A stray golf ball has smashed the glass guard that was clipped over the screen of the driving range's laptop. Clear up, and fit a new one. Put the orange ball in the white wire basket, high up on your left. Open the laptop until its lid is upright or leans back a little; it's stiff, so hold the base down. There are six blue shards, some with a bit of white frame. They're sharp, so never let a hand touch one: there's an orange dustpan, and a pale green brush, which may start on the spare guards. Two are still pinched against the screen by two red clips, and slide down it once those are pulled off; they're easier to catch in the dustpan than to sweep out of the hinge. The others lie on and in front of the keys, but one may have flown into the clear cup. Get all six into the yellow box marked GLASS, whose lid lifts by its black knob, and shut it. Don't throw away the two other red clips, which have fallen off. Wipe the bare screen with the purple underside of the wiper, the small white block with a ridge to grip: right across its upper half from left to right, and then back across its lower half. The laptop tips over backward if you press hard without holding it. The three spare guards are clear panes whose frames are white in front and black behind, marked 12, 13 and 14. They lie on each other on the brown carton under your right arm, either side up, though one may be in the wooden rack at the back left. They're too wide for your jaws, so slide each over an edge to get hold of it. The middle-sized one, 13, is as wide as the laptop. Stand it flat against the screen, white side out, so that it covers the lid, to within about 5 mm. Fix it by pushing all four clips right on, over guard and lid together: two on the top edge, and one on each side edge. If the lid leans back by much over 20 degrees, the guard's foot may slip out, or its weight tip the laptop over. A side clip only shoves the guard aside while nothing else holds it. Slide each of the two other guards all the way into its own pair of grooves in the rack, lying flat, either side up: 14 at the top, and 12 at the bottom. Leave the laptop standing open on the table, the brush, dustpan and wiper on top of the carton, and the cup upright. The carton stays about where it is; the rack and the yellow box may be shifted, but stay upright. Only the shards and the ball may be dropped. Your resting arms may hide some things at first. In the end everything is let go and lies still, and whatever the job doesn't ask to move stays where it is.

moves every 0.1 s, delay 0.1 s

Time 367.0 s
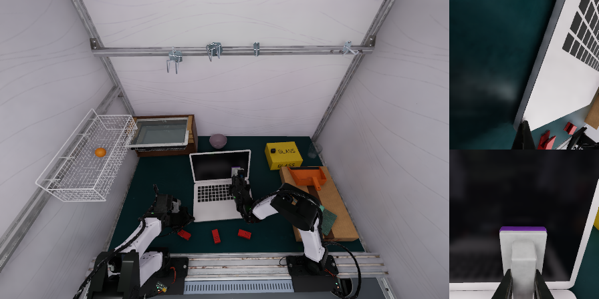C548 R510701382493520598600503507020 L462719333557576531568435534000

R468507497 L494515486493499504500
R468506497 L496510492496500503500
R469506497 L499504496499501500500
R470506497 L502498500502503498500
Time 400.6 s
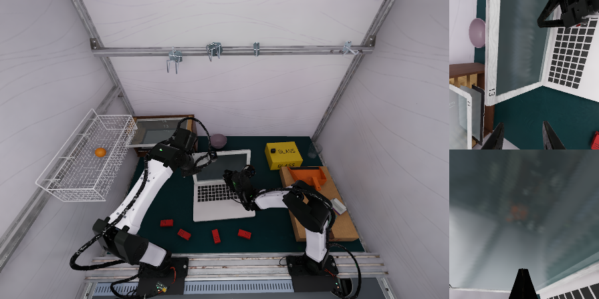C548 R500691383457533584532593480000 L468657371517586549517546413039

R494485494501502505500
R490500505499502503500
R487509509497502502500
R488522505494501499500
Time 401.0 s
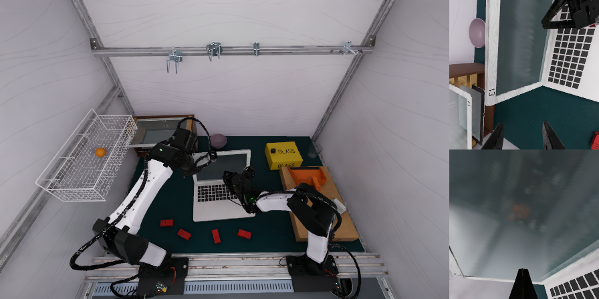C548 R497688383456531584529594481000 L468657371517586549517546413039

R491530500491501497500
R495534494490500497500
R497535490489500497500
R498526490491500498500
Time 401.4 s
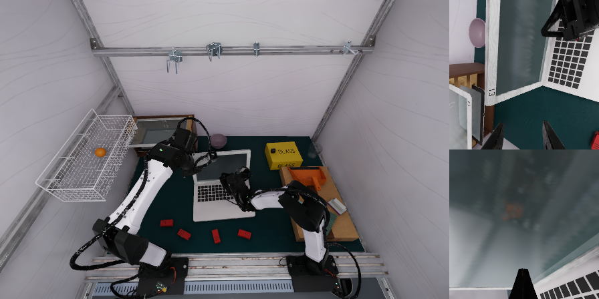C548 R495698383457539581533591473000 L468657371517586549517546413039

R498524491492500498500
R498521493493500499500
R497519494494500499500
R499516498495501499500
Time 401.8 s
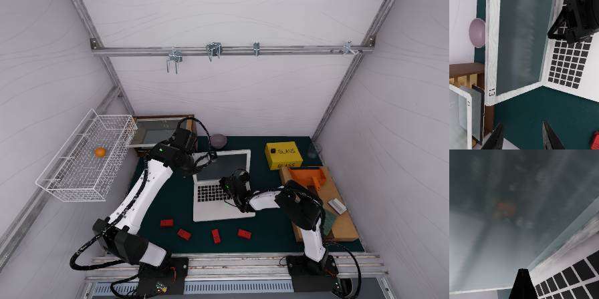C548 R495705382459546578536587467000 L468657371517586549517546413039

R500511502497501500500
R499505505
R500503507
R499502507
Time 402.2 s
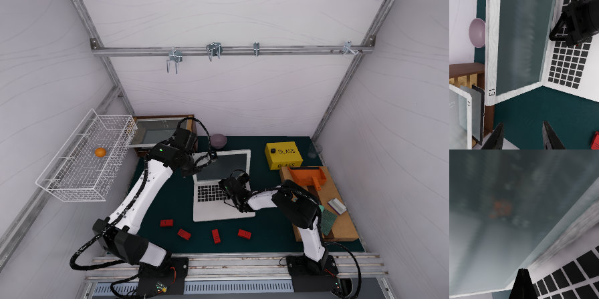C548 R494707382458548577537587466000 L468657371517586549517546413039

R500503508
R502505507
R503507507499501499500
R504506506
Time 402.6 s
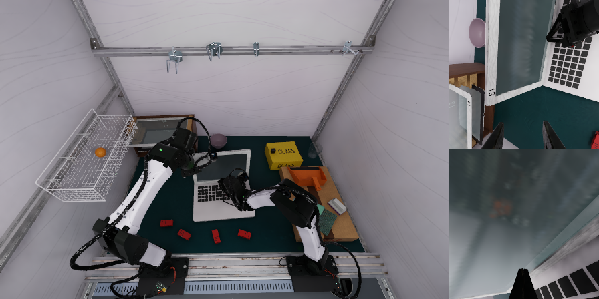C548 R493708384458548577536587466000 L468657371517586549517546413039

R505504506
R506504504
R506504503
R506504504
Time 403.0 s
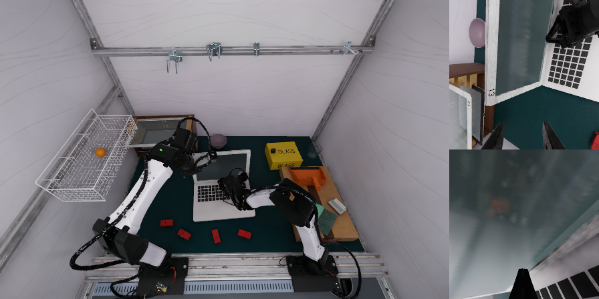C548 R493708385457548576536587466000 L468657371517586549517546413039

R506503504
R506503503
R506503503
R505503503
R503502501
R503502501
R503502501
R510506491499502496500 L498504497497495498500
R518510481498502492500 L496508495495490495500
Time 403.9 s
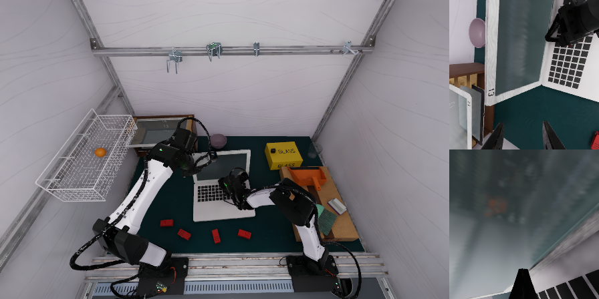C548 R494709385458549577536586465000 L468657371517586549517546413039

R522504469498498487514 L491514489492482492500
R519490459500492485506 L487518484490477490500
R505472462504484482505 L482518480489470488500
R493475462506477477500 L480515478490466486500
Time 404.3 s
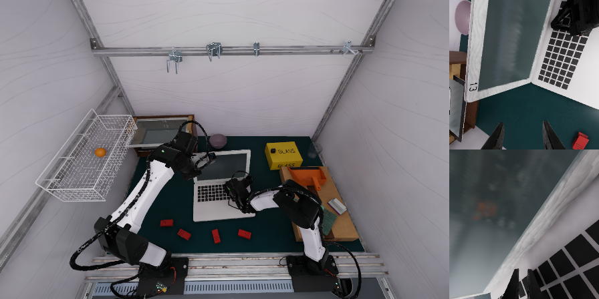C548 R502711378466556575550579464003 L465665367513590542536535414039

R486478466507473474506 L479513478492463485500
R487482467508471472505 L479514478492462485500
R488482468508470472505 L480514479492461486500
R487480468509469472500 L481514481492460486500
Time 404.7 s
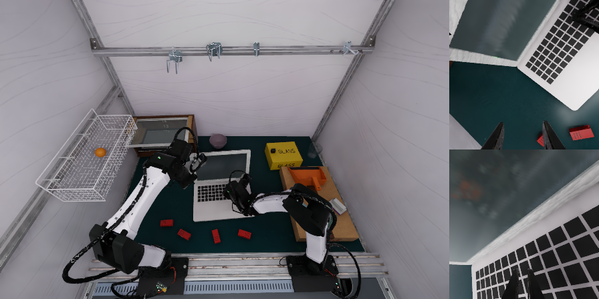C548 R501710370467562571577562482010 L458672360509593537568521430039

R486479468509468473506 L482515481492460486505
R485479468508467474500 L481516480492459487505
R486479469508467474505 L482516480493459488500
R487480469508466475500 L482515480493459488500
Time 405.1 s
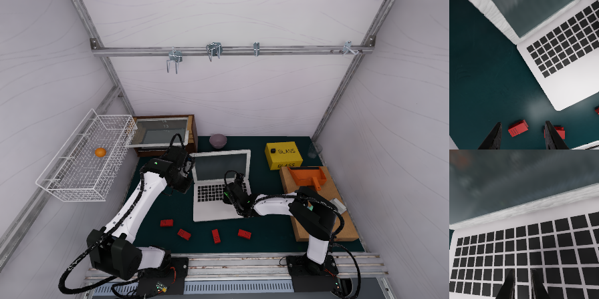C548 R500709363468569566593535508016 L452679354506595531591508460043

R487481468508465475505 L482515481494459489500
R487482467507465476500 L482515482495459489500
R487482467507465477506 L483514484495459490500
R487482468507464478500 L483514486496459490500
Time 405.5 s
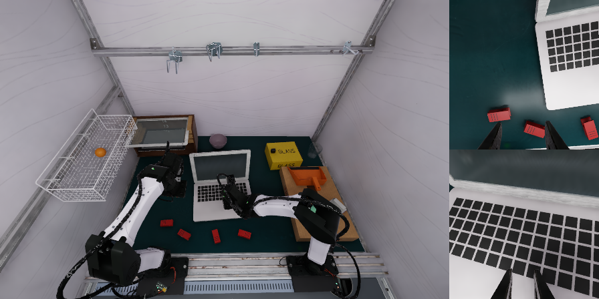C548 R500709356470574560592506538023 L446686348503597524600498498043

R488482468507464478505 L483514487497459491500
R488482468507464478500 L483515486497459492500
R488482467507463479507 L484514486497459493500
R488482467506463480505 L484513487497458494500
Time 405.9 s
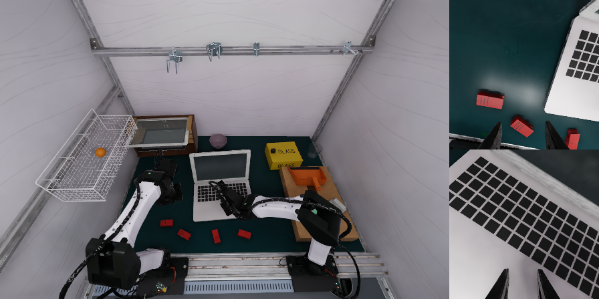C548 R500709350473579555574481564030 L441692343501598519592492538043

R489483467506463480506 L483514487497458494500
R489484467505462480500 L483514486497458494500
R490485466505462481505 L482515486497458495500
R491487466504462481500 L483515486497459496500
